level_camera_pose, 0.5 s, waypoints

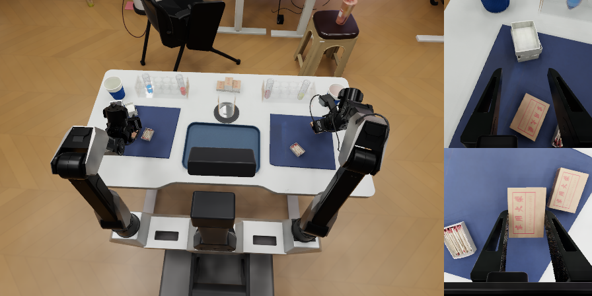R 387 839 539, -13 91 40, 96 1 29, 36. L -373 829 574, -20 49 85, 98 3 21, 46. Camera 909, 0 88 47, 100 -1 0
R597710385487591540596501529036 L407707394480549585598503521046

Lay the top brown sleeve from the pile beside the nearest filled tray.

R581710374482591538591500542034 L407708402465539585593500538047
